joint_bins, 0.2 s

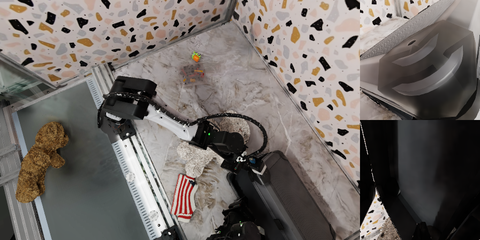R joints 12 73 18 16 -2 90, 315 -234 55, 76 19 -62, -61 -13 -78, 0. L joints -46 116 71 22 15 5, 364 -133 132, 43 -82 -38, -88 -48 3, 0. Camera 155 0 750, 11 22 -97, 89 -45 0

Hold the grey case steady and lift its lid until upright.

129 128 132 120 129 128 0 136 135 150 120 137 128 0
